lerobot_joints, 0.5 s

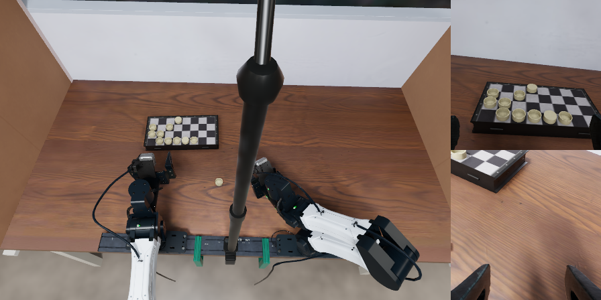R joints 46 55 9 17 19 3, 237 -85 121, 81 37 -45, 47 -88 12, 49. L joints 7 1 2 -7 4 -6, 239 264 206, 100 4 -8, 4 -99 10, 92. Camera -196 21 996, 51 1 -86, 3 -100 1
{"right_j1.pos": 46.2, "right_j2.pos": 54.8, "right_j3.pos": 8.7, "right_j4.pos": 17.0, "right_j5.pos": 18.6, "right_j6.pos": 2.8, "right_grip.pos": 53, "left_j1.pos": 7.1, "left_j2.pos": 1.4, "left_j3.pos": 2.2, "left_j4.pos": -6.5, "left_j5.pos": 4.0, "left_j6.pos": -6.1, "left_grip.pos": 100}

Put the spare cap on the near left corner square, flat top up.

{"right_j1.pos": 53.1, "right_j2.pos": 73.2, "right_j3.pos": 18.5, "right_j4.pos": 21.3, "right_j5.pos": 19.6, "right_j6.pos": 7.0, "right_grip.pos": 52, "left_j1.pos": 7.1, "left_j2.pos": 1.4, "left_j3.pos": 2.2, "left_j4.pos": -6.5, "left_j5.pos": 4.0, "left_j6.pos": -6.1, "left_grip.pos": 100}
